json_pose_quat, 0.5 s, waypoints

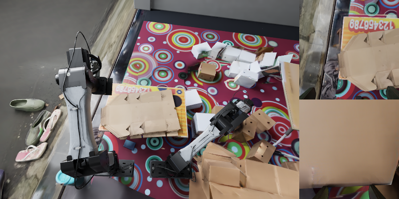R 312 -550 83, 3 -7 -100, -17 -98 7, 53. L 276 191 506, 48 2 -87, 0 -100 -3, 92. Camera -116 -26 1067, 52 0 -85, 2 -100 2
{"right": {"position": [0.312, -0.550, 0.083], "rotation": [0.036, 0.996, -0.083, 0.018], "gripper": 0.053}, "left": {"position": [0.276, 0.191, 0.506], "rotation": [0.012, -0.968, 0.005, -0.250], "gripper": 0.092}}

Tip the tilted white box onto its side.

{"right": {"position": [0.301, -0.550, 0.061], "rotation": [0.032, 0.996, -0.078, 0.018], "gripper": 0.052}}
